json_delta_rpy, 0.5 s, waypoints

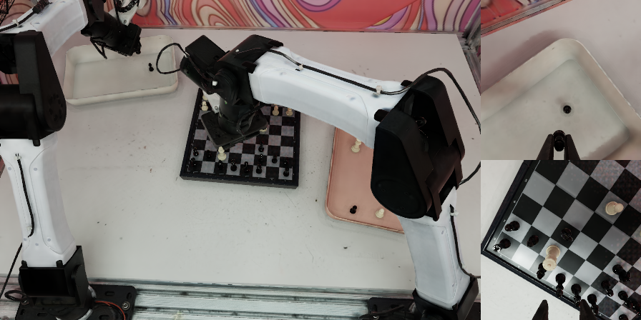R 296 48 103, 19 12 -98, 50 -87 -1, 24. L 563 292 97, 52 -19 -83, -39 -92 -3, 7. Camera -126 1 708, 53 4 -85, 5 -100 -1

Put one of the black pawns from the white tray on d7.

{"right": {"position": {"x": 9.6, "y": -75.8, "z": 19.0}, "rotation": {"roll": 5.0, "pitch": -7.3, "yaw": -6.2}, "grip": 0.27}, "left": {"position": {"x": -59.3, "y": -63.3, "z": 21.1}, "rotation": {"roll": 1.0, "pitch": -0.7, "yaw": -18.3}, "grip": 0.00}}
